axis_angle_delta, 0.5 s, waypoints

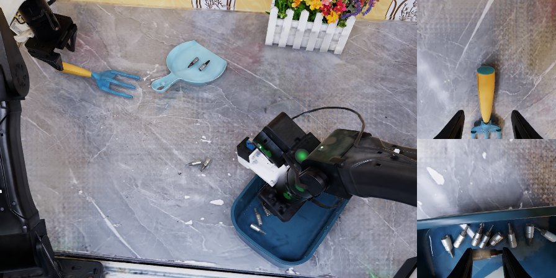R 177 -99 50, 17 18 -97, 78 -62 2, 33. L 492 403 59, 11 -3 -99, 97 -23 11, 55. Camera -118 -4 726, 52 5 -85, 9 -100 -1

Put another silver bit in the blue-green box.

right position: 0.0 0.0 -1.2; rotation: 0.65 0.76 0.00 0.7; gripper: 0.0
left position: 0.0 0.0 0.0; rotation: 0.75 0.59 -0.31 0.1; gripper: 5.6
